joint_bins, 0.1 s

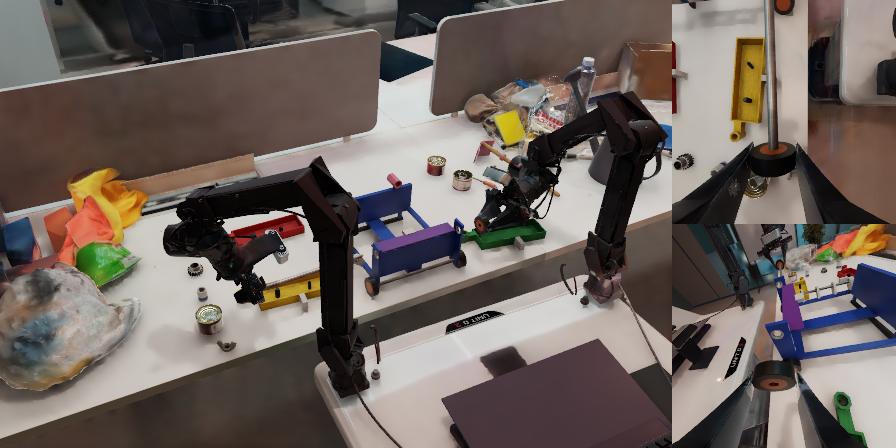R joints 4 90 46 -55 -68 -85, 210 -133 107, -12 92 -38, 96 1 -27, 43. L joints 45 90 67 -80 22 137, 201 413 112, 9 -42 -90, -100 -4 -9, 44. Camera -663 619 930, 73 -32 -60, -40 -92 0

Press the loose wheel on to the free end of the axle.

128 128 128 127 128 128 80 128 128 128 128 128 128 83
